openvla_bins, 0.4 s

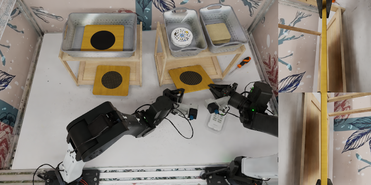R 302 -25 804, -65 -49 58, -7 -72 -69, 6. L 177 -5 795, 67 -55 50, 6 71 70, 6. Camera 808, 0 -44 -90

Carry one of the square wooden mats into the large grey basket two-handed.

122 156 98 129 128 129 0 122 156 98 129 127 128 0
